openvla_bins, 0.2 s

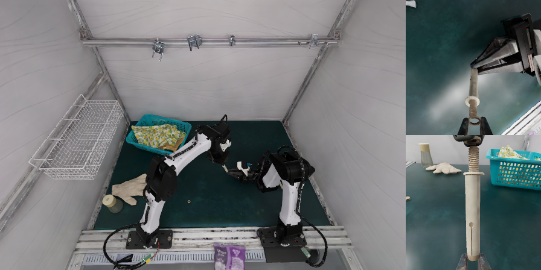R 145 205 909, -99 -5 16, 14 -79 60, 10. L 97 142 831, 34 61 72, 80 21 -56, 11. Camera 882, 1 -65 -76

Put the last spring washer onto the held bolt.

128 128 128 128 128 128 0 128 127 128 128 128 128 0
